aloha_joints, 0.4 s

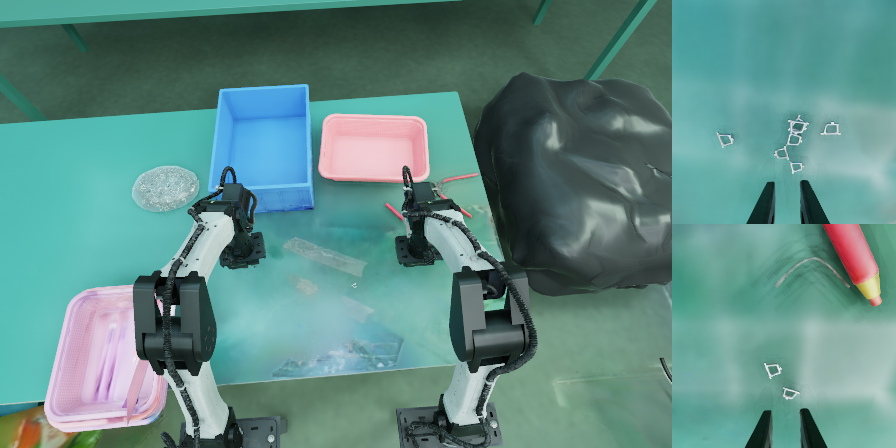R joints 4 115 80 -56 -1 1, 362 -205 26, -1 1 -100, 4 -100 -1, 18. L joints -5 120 88 -60 0 -14, 384 197 28, -3 -1 -100, 16 -99 0, 17. Camera 47 -16 899, 44 -1 -90, -6 -100 -2
[-0.084, 2.094, 1.541, -1.046, 0.009, -0.245, 0.18, 0.061, 1.999, 1.389, -0.970, -0.010, 0.025, 0.19]

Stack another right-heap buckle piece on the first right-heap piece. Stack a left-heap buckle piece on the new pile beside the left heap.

[-0.097, 2.094, 1.525, -1.012, -0.001, -0.447, 0.17, 0.064, 2.015, 1.405, -0.964, 0.007, 0.032, 0.19]
